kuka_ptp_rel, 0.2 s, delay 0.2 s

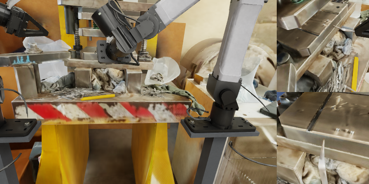R joints 78 88 48 2 55 34, 206 26 155, 89 27 -37, 29 -96 -1, 4. L joints 21 38 44 -63 64 65, 175 221 232, 55 -75 -38, -83 -53 -16, 29. Camera -417 6 274, 92 -14 -37, -13 -99 6

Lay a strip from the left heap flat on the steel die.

R: PTP_REL {A1 0.28, A2 0.10, A3 -0.04, A4 0.10, A5 0.15, A6 -0.08}
R: GRIP(0.0)
L: GRIP(29.1)
